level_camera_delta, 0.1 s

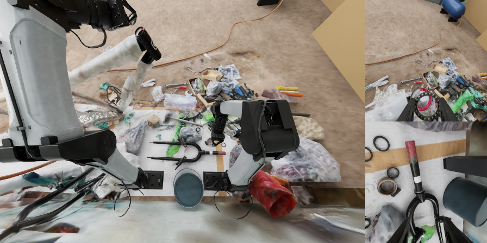R 191 625 110, 2 86 -50, -19 -49 -85, 46. L -168 181 422, 36 46 81, 93 -29 -24, 34. Camera 799, -1 93 36, 100 1 0

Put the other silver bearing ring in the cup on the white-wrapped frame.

R500500500500500500499 L499526511493497500497
